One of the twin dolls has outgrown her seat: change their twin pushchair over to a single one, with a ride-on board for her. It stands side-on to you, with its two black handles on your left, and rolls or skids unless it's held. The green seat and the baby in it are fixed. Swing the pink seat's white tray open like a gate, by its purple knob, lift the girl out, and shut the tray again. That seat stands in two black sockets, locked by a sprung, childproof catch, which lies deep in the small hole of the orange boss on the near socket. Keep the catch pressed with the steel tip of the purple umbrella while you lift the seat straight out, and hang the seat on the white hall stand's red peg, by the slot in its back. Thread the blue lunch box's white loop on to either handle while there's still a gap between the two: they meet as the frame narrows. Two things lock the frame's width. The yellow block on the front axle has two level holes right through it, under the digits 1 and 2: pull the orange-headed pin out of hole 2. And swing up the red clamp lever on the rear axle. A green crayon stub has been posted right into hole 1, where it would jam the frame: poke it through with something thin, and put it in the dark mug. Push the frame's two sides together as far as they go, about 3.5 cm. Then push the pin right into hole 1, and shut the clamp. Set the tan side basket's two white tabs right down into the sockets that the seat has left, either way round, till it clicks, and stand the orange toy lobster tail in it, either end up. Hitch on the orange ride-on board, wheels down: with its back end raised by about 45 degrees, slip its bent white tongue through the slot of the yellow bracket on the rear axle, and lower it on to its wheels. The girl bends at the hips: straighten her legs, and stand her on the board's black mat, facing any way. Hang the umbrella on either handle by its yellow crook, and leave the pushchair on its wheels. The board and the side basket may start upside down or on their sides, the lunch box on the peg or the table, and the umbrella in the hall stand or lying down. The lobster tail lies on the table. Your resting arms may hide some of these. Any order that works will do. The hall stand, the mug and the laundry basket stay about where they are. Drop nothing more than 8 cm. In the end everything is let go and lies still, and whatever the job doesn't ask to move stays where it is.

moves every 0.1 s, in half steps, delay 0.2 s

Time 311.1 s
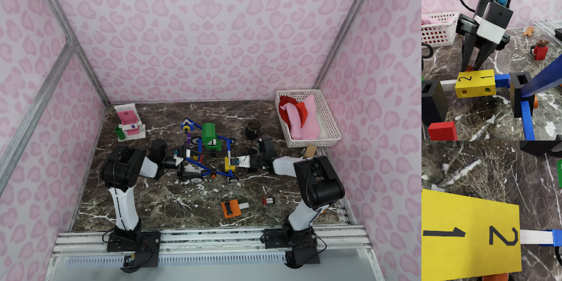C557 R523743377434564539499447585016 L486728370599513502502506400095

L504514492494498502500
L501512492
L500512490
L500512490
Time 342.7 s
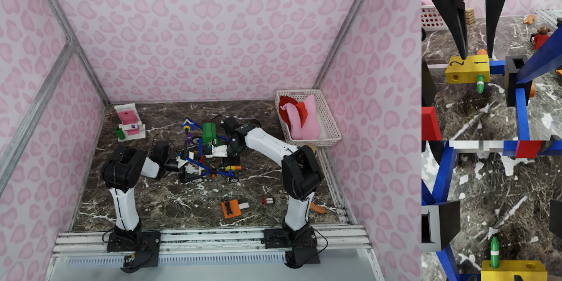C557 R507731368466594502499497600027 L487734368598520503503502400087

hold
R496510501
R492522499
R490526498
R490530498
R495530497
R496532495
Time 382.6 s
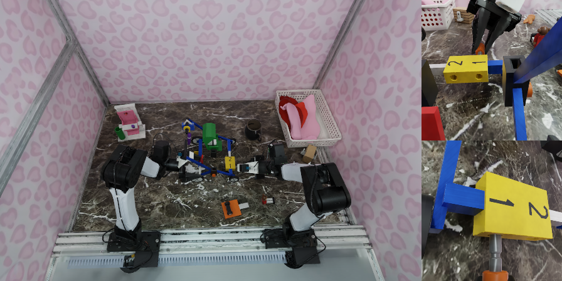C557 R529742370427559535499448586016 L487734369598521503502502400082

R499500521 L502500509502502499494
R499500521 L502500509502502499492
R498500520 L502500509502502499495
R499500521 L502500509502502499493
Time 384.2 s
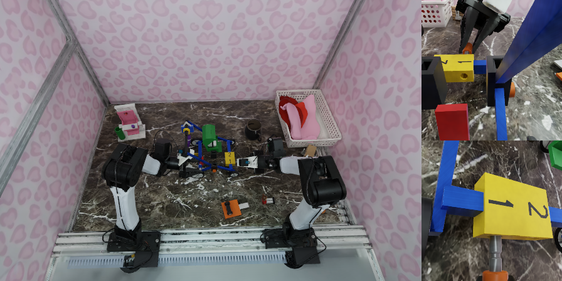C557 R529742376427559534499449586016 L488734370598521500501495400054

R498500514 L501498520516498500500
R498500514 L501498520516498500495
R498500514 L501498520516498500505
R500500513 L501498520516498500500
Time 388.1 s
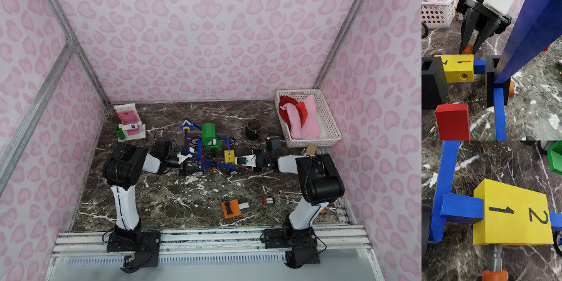C557 R527743378427558536500447585016 L487734372598520501501497400053

R479500494 L503498503510500500500
R482500494 L504498502510500500500
R485500494 L504498502510500500500
R488500494 L503498503510500500500
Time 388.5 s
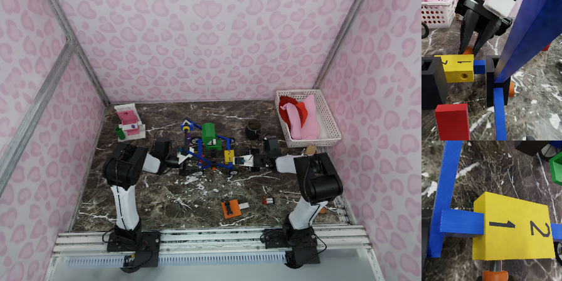C557 R524743378427558536499447585016 L487734372598520501501497400053

R491500495 L503498503510500500500
R491500495 L503498503510500500500
R491500495 L504498502510500500500
R493500495 L504498502510500500500
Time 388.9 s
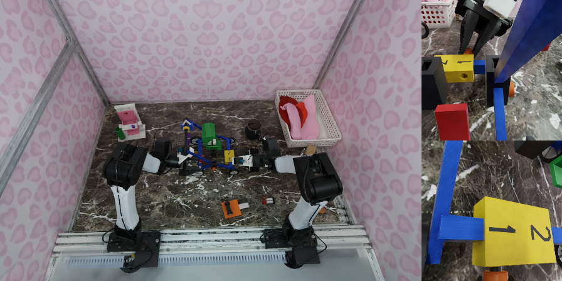C557 R523743378427558536499447585016 L487734372598520501501497400053

R495500494 L503498503510500500500
R495500494 L501498502508500501500
R495500494 L501498502508500501500
R495500494 L501498502507500499500
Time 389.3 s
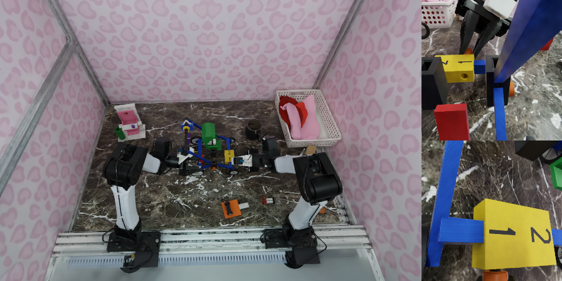C557 R523743378427558536499447585016 L487734373598520501502498400053

R495500494 L501498502507500499500
R495500494 L501496502507500499500
R495500494 L501496502507500499500
R496500495 L501496502507500499500
R498502494 L503498500507500499500
R498502494 L503496500507500499500
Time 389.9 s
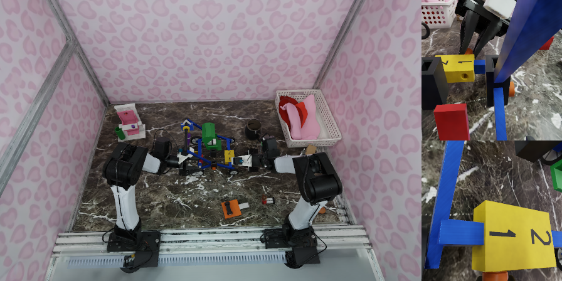C557 R523743378427558536499447585016 L487734373598521501502499400053

R501502494 L501496502507500499500
R499502493 L501496502507500499500
R499502493 L501496502507500499500
R499502493 L501498502506500501500
R499502493
R499502493
R499502493
R499502493
R501502494
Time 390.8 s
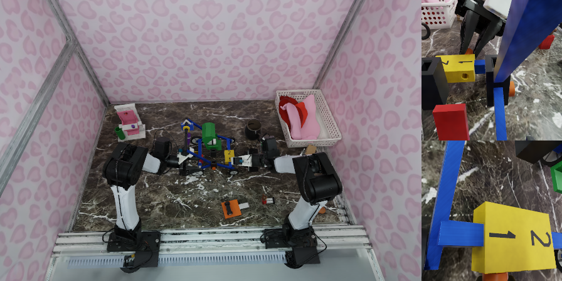C557 R523743378427558536499447585016 L487734373598521502502500400053

R499502496
R499502496
R500500497 L500496500502500499536
R500500500500500500490 L500496500502500499536
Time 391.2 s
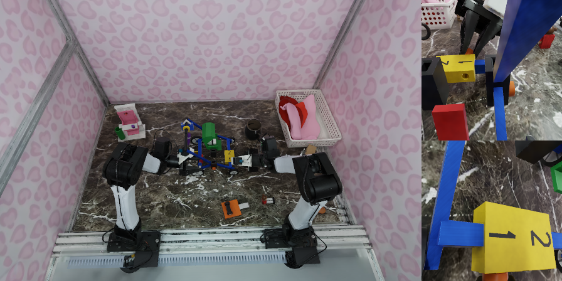C557 R523743378427558536499447585016 L487734373598521502502501400053

L499496496493500498520
R500498500 L500496490485502497500
L479492486482502497500
L462490485480504498500
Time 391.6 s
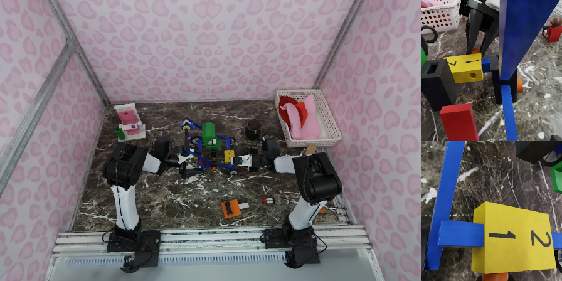C557 R523743378427558536499447584016 L487734375597522505503511401088

L461488483478504498500
L461480480478506495500
L468474477477508493500
L471474474475508492500
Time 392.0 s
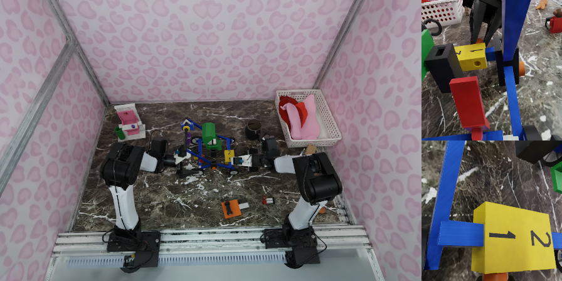C557 R523743378427558536499447584016 L482735376597524507504513401088

L476474473474506490500
L480474472474506490500
L483472473474506490500
L483470475476506489500
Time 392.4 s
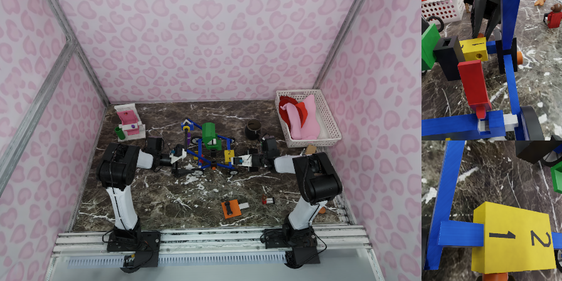C557 R523743378427558536499447584016 L478735376597525507504513401088

L485468478476506489500
L487468477474506487500
L488468476474504487500
L493470475473504486500
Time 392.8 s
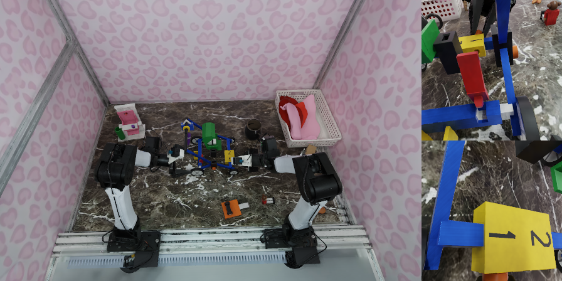C557 R523742378427558536499447585016 L475735375596526506503514401088

L497470477472504487500
L498470478473504486500
L501468482474502487500
L501470482474502487500
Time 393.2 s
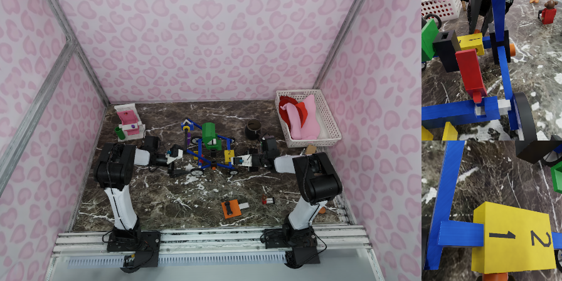C557 R523742378427558536499447585016 L474735375596526505501514401088

L501470482473502486500
L501470482473502486500
L501470482473502486500
L501472482472502487500
L499472480472502487500
L501470482474502487500
L499470483474500487500
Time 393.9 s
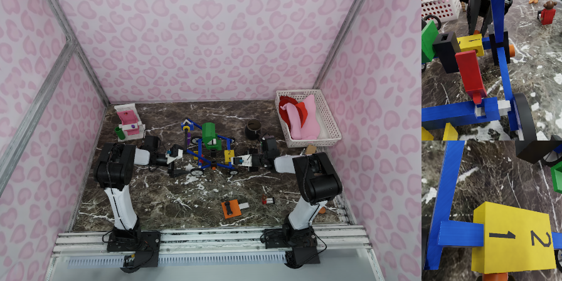C557 R523742378427558536499447585016 L474735375596526505501514401088

L499470483474500487500
L501470482474500487500
L501472482472502487500
L499472480472502487500
L499472480472502487500
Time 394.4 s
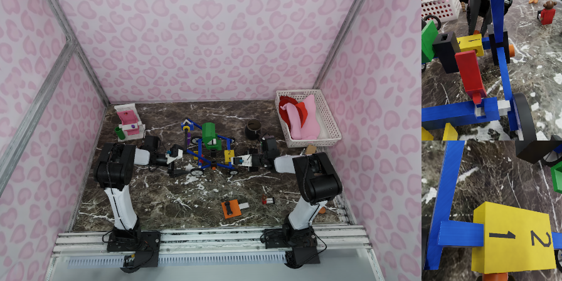C557 R523742378427558536499447585016 L474735375596526505501515401088

L501472482472500487500
L499472483474500487500
L499472483474500487500
L499472480472502487500
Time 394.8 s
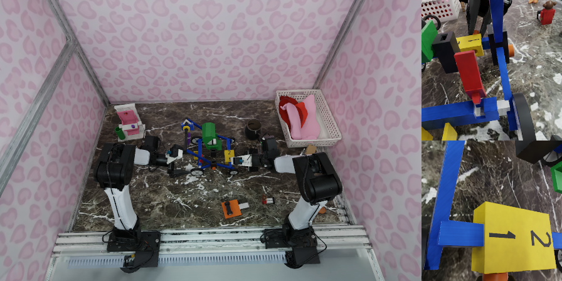C557 R523742378427558536499447585016 L474735375596526505501514401088

L499472480472502487500
L499472480472502487500
L501472482472500487500
L499472483474500487500
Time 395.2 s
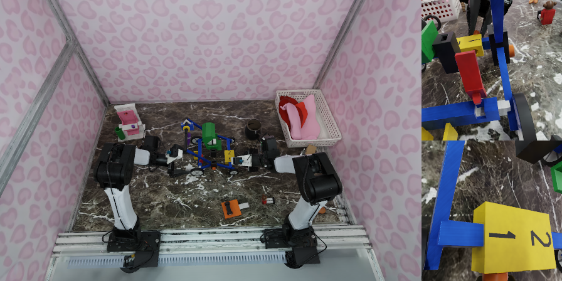C557 R523742378427558536499447585016 L474735375596526505501514401088

L501472482473500486500
L499472480472502487500
L499474480472502487500
L498474478472502487500
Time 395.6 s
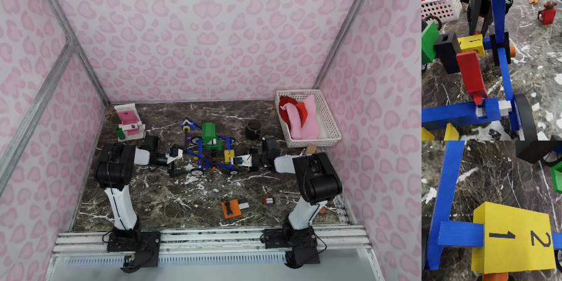C557 R523742378427558536499447585016 L474734375596526505501515401088

L499472480472502487500
L501472482472502487500
L501472482472500487500
L499470483474500487500
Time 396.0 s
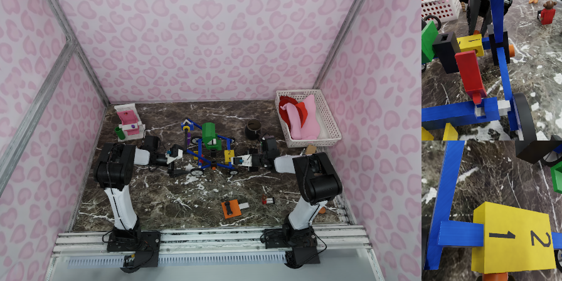C557 R523742378427558536499447585016 L474735375596526505501515401088

L501472482473502486500
L499472480472502487500
L499472480472502487500
L500454484488502489468
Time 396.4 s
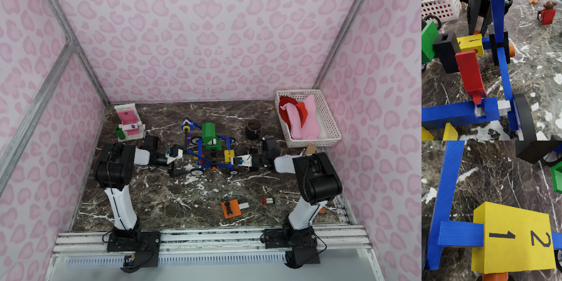C557 R523742378427558536499447585016 L474735375596526505501514401088

L500436487504504489468
L500422490518504491461
L498422488524504491477
L500434487525504493474
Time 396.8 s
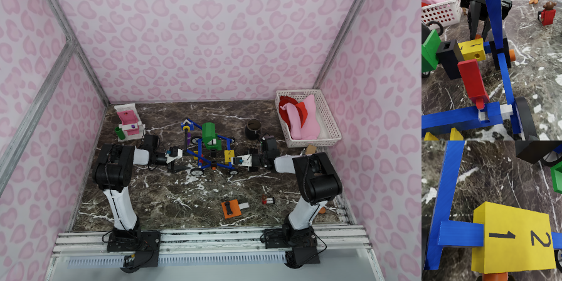C557 R523742378427558536499447585016 L474731375597525506500522402051

L503448487525504493484
L506460485526504494480
L510464487527504496488
L513468487530504496488
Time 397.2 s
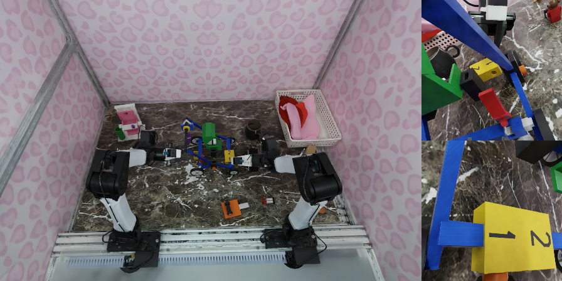C557 R523742378427558536499447585016 L474721376597522511499549413012

L516470487530504496495
L520472487530506496500
L518474488533506496500
L520472489533506496500
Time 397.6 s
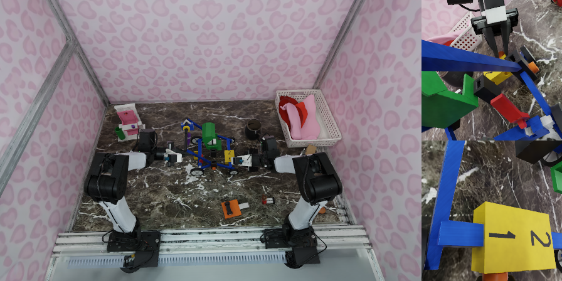C557 R523742378427558536499447585016 L476718376597520515497569428000

L517474489533504496500
L518478488533504496500
L517482486536504497500
L518490488536506497500
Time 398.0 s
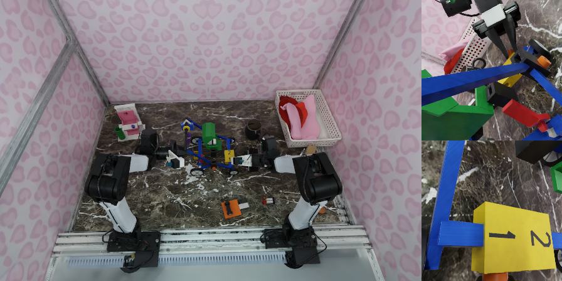C557 R523742378427558536499447585016 L479716376597518518495584446000

L518500488534506498500
L528510490526504497500
L534522488516504497500
L532520489503504497500
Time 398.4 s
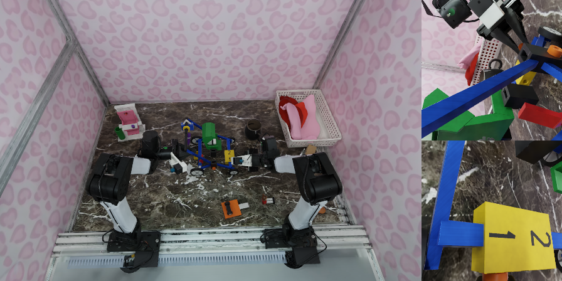C557 R523742378427558536499447585016 L481714376597513521493596473000

L527512491495502497500
L522506492486502496500
L522508492479502496500
L517510492476502496500
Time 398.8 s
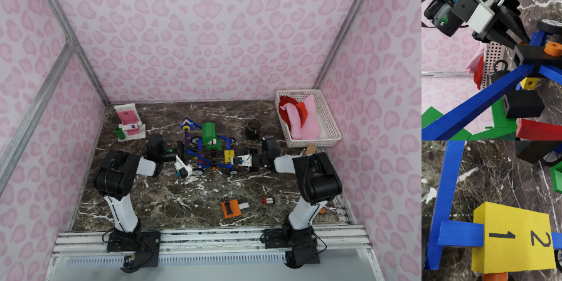C557 R523742378427558536499447585016 L486716376597511522492599487000

L516508495475502497500
L517508496473502496500
L518506493473502496500
L515508493472502497500
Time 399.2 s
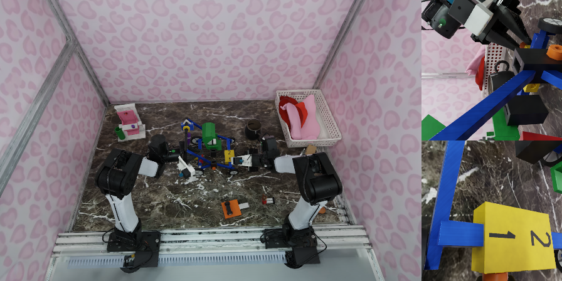C557 R523742378427558536499447585016 L489716376597510522492599489000

L512508493472502497500
L508506494471504495500
L507508492471504495500
L505508491471504495500
